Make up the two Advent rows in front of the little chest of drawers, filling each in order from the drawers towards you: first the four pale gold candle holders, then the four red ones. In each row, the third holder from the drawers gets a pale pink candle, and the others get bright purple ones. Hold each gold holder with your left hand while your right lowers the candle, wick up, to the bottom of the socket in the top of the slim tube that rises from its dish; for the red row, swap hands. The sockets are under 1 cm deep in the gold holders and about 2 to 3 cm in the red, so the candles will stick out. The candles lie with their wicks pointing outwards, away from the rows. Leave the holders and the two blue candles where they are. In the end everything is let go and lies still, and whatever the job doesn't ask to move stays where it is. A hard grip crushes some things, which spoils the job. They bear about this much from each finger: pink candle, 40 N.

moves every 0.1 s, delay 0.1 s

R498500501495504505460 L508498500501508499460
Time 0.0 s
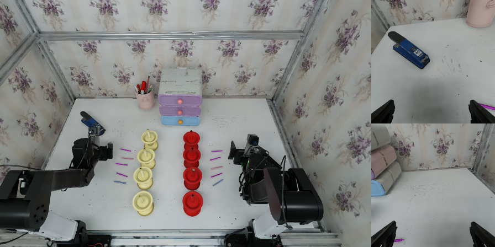C551 R564690379503519598600506496095 L406698383489546588599512506095

R495500501489508509460 L516496501502515497460
R493498503486511513460 L526493501503522496460
R494498504484514515471 L529489501504525495474
R497509502479516516481 L534486501505527495484
R497516498476516517495 L536484502506529495500
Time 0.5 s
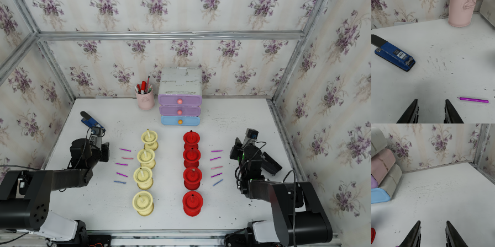C551 R560687381507529596598517488030 L412698382508546588599507488033

R497515497476517517500 L538481503507529495500
R496512495477517517500 L539479504507529495500
R495510495477517516500 L540479506507529495500
R494510494478517516500 L541481505506529495500
R494512494477516516500 L541484503505529495500
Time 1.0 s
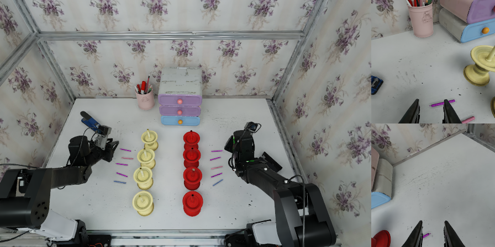C551 R556688383512553584589532467028 L425694383539541583590501457031

R493515492476516515500 L541485501505529495500
R492515492476516515500 L540486501505530495500
R489513492477515515500 L541486500505530494500
R488512492478515516500 L539486500505530494500
R487512491478514517500 L538487499505530494500
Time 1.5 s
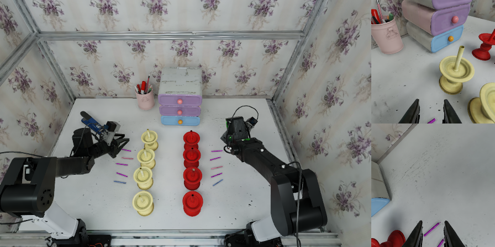C551 R553690385513573567574537444028 L438691385566534567572498430031

R486512490478514517500 L534488499505530494500
R486512490477514517500 L532490498505530494500
R487513490477514517500 L523493496504522496500
R488513490477514517500 L515495494503515497500
R489514488477514517500 L508496493502509498500
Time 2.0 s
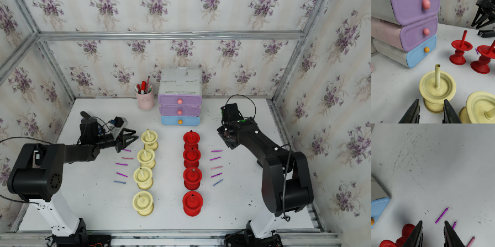C551 R546693386504589545554536424028 L449688386585526545547498412031

R492513488477515517500 L505496496501506498500
R493513488477515516500 L504497498501504499500
R493513488477514517500 L503497500501503499500
R493513488477514517500 L502497500
R494512487478513516500 L502498500
